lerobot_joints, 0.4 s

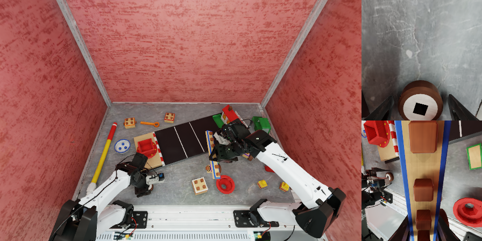R joints 32 74 74 -67 -21 30, 207 -101 212, 11 49 -86, 14 -87 -48, 31. L joints -19 63 27 -46 12 58, 145 215 17, 5 -25 -97, -98 -21 0, 71. Camera -119 58 886, 63 -1 -78, -1 -100 1
{"right_j1.pos": 32.2, "right_j2.pos": 74.3, "right_j3.pos": 74.1, "right_j4.pos": -67.0, "right_j5.pos": -21.3, "right_j6.pos": 30.3, "right_grip.pos": 34, "left_j1.pos": -18.6, "left_j2.pos": 62.7, "left_j3.pos": 27.2, "left_j4.pos": -46.5, "left_j5.pos": 12.4, "left_j6.pos": 58.0, "left_grip.pos": 77}

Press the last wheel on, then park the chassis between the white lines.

{"right_j1.pos": 32.2, "right_j2.pos": 74.3, "right_j3.pos": 74.1, "right_j4.pos": -67.0, "right_j5.pos": -21.3, "right_j6.pos": 30.3, "right_grip.pos": 0, "left_j1.pos": -18.6, "left_j2.pos": 62.5, "left_j3.pos": 27.2, "left_j4.pos": -46.5, "left_j5.pos": 12.4, "left_j6.pos": 58.0, "left_grip.pos": 72}
